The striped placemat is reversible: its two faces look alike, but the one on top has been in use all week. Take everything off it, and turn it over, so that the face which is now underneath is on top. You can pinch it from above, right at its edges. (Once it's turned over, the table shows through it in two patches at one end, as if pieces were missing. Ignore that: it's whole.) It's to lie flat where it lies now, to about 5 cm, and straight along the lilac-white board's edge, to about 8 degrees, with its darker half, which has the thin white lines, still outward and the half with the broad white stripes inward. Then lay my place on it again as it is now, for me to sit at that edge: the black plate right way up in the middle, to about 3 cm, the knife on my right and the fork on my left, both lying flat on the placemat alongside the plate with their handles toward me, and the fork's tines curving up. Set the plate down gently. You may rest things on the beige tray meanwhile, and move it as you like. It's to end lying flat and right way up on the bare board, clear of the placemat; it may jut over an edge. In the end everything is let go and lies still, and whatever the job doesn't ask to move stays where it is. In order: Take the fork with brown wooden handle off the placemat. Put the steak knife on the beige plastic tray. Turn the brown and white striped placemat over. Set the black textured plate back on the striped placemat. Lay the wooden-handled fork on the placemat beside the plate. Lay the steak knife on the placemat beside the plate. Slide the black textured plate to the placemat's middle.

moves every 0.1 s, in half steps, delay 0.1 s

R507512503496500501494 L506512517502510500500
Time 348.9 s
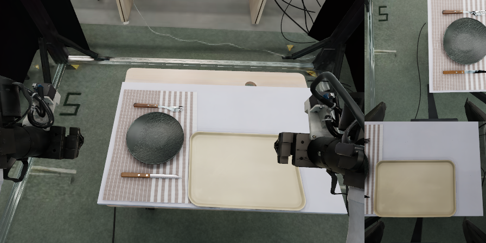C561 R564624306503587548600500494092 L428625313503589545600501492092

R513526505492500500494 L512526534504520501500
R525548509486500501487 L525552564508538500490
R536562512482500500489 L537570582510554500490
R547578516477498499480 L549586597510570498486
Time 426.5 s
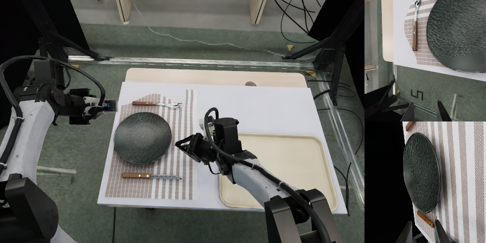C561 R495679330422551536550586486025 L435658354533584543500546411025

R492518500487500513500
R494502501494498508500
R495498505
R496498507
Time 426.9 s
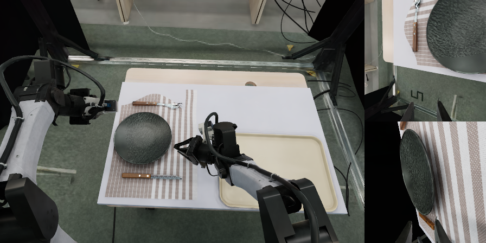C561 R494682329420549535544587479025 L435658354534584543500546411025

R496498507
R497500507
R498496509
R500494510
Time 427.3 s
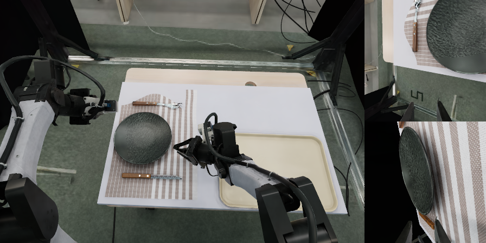C561 R494683329419548533544587479025 L436658354534584543500546411025

R500492510
R500490510
R500490510
R500494508
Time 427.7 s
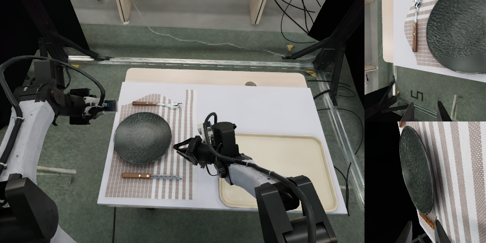C561 R494683329419548533543588479025 L436658354534584543500546411025

R501496504
hold
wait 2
R490518509
R478536519
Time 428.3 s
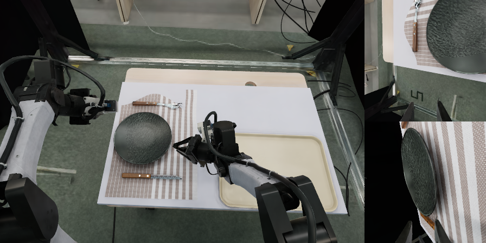C561 R493682330418547534543588480025 L435658354534584543500546411025

R472546521
R469548515
R469536515
R469528517498506499500
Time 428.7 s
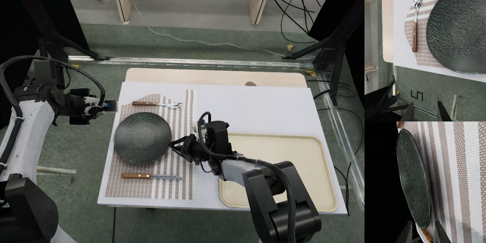C561 R489688334418546533543589482025 L435658354534584543500546411025

R469524515497506497500
R470524513495506497500
R482518510495506497500
R493514506495506497500
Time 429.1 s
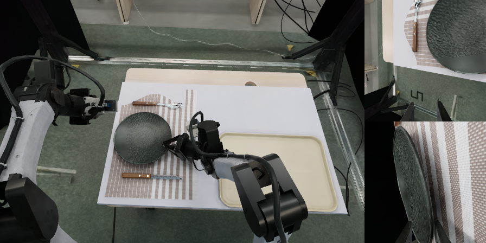C561 R484691336418546533543589483025 L435658354534584543500546411025

R499508504498506499500
R499508504498506499500
R499508502496504499500
R500510500495504497500
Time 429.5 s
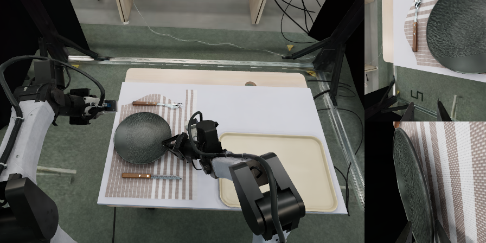C561 R483691337418546534543589482025 L435658354534584543500546411025

R500508500498504499475
R500506498498502499475
R500504498498500499494
R501506496498500499494
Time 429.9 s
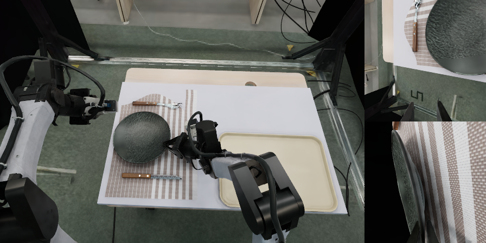C561 R483692337418546534542589481006 L435658354534584543500546411025

R501506496498500499494
R501506496
R501506496
R501506496
R501504496
R501504496
R501504496
R501504496
R501504496
R500502498
R501504498
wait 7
R500484498503500505494
R500464498505500511494
R510458498505500513494
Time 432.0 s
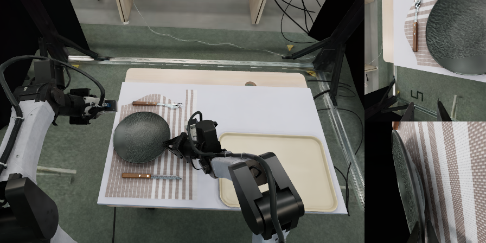C561 R483692337418546534542589481006 L435658354534584543500546411025

R516448500506500515494
R534450504506500515494
R548452512508500515494
R555456518509500514494
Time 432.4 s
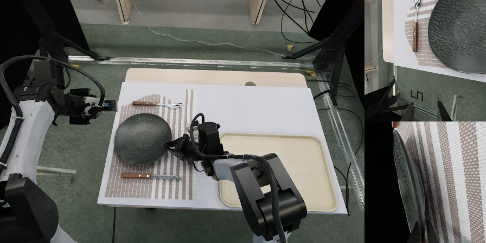C561 R485691335417545533540589480006 L435658354534584543500546411025

R556458520513500511494
R540464515512498507494
R525472513511496504494
R513480511508496500494
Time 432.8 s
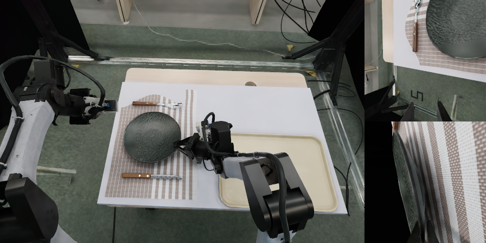C561 R493692337417544534538590479006 L435658354534584543500546411025

R509488512506498499494
R508492515505500497494
R507502513503500495494
R507502513
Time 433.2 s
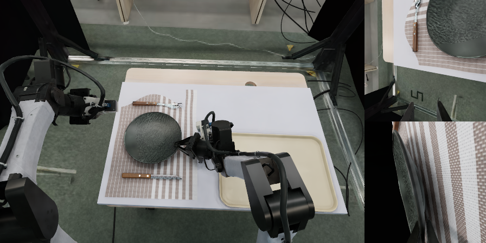C561 R493692337417544533540590481006 L435658354534584543500546411025

R509502512
R509502512
R509502512
R509502510
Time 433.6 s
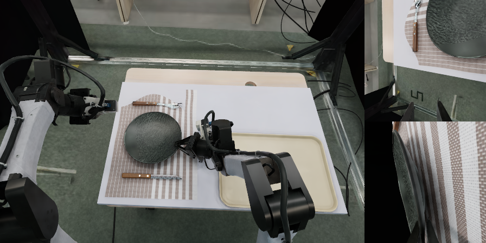C561 R493692337417545533541590482006 L435658354534584543500546411025

R509502512
R509502510
R506502509
R506502507
R505504505
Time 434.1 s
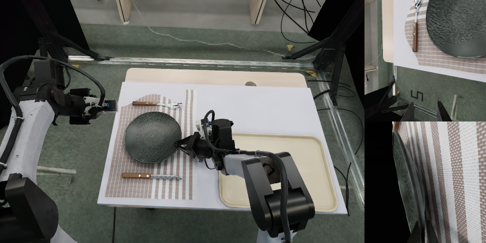C561 R493692337417545532541589482006 L435658354534584543500546411025

R505504505
R505504505
R505504505
R505502505
R505502505
R505502505
R505502505
R505502505
R505502503
R503502503
R503502503
R505502503
R503502503500504498514
R503502503500504498508
R500496500500500502505
R490484494503494505500
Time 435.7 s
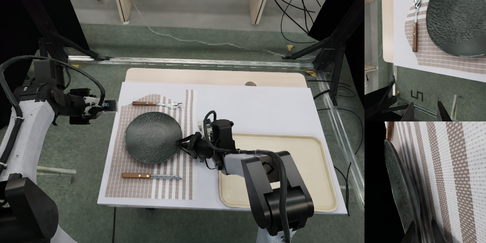C561 R495694339420548535543588479016 L435658354534584543500546411025

R490484492503494505500
R490484492503494505500
R490486492501494506500
R492488492501494506512
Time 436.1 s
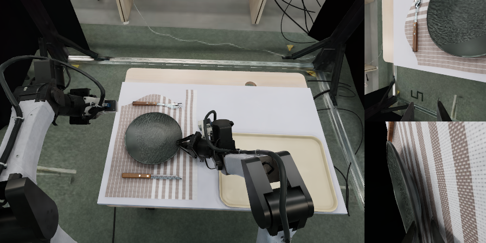C561 R495694339420548536543588480015 L435658354534584543500546411025

R492488494501494504512
R492488494501494504506
R494492493
R494492493
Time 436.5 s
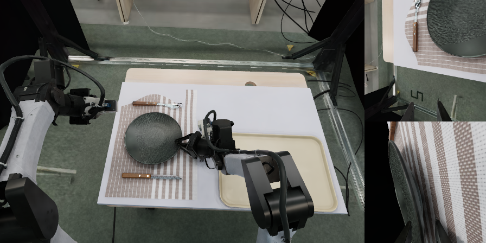C561 R495693339419547535542588480026 L435658354534584543500546411025

R495494495
R512484491
R531476485
R547460481
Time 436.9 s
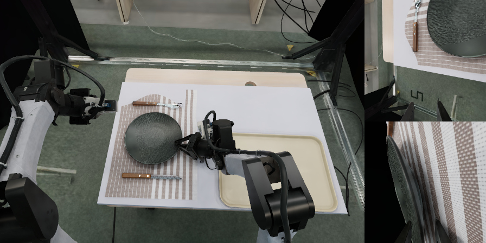C561 R495693337418547533542588478026 L435658354534584543500546411025

R552444484511498502500
R548418485513496503500
R547404483513496503500
R557390472515496503500
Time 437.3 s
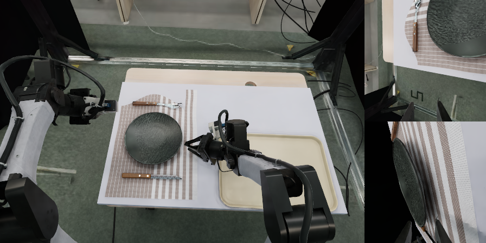C561 R504686333419549533542587474026 L435658354534584543500546411025

R564382465517494502500
R565388462519494502500
R562396465523492501500
R546414479527492500500
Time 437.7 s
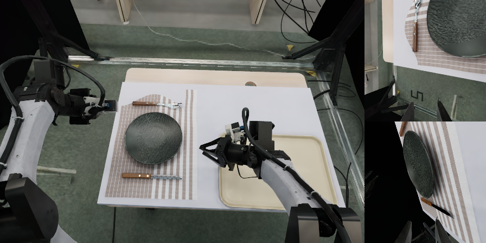C561 R516672323419550531541586469026 L435658354534584543500546411025

R535430490529492500500
R517450504525492500500
R509464510521494501500
R504472516518494500500
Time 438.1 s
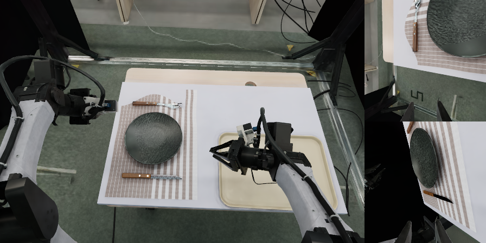C561 R521665319419548532542587474026 L435658354534584543500546411025

R501474514515496501500
R502474516513498501500
R502474516513498501500
R503480514510498500500
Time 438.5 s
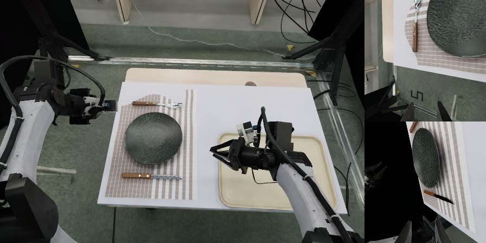C561 R521664319418547533542588478026 L435658354534584543500546411025

R502486508506498501500
R501494504
hold
hold
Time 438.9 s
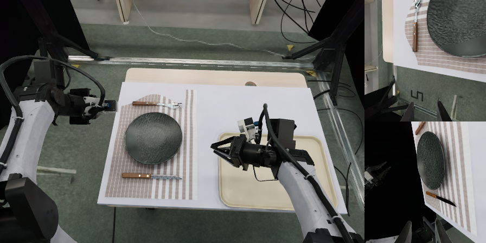C561 R522661321418546534542589482026 L435658354534584543500546411025

hold
hold
hold
hold
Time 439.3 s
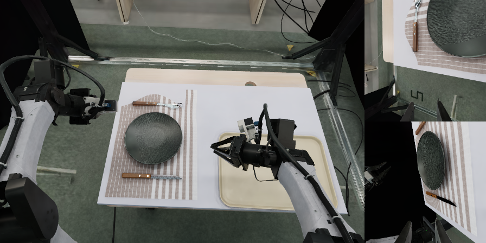C561 R522661321418546534542589482026 L435658354534584543500546411025

hold
hold
hold
hold
